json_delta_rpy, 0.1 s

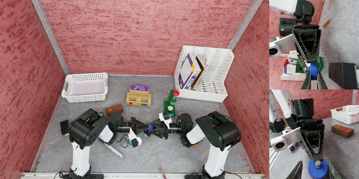R 250 -39 101, 6 99 -9, 97 -8 -22, 49. L 255 -11 96, 7 -99 -11, -23 9 -97, 11. Camera -128 71 884, 64 -2 -77, 0 -100 2

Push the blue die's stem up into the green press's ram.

{"left": {"position": {"x": -0.1, "y": -0.1, "z": 0.4}, "rotation": {"roll": 0.0, "pitch": -0.1, "yaw": -0.1}, "grip": 0.00}}
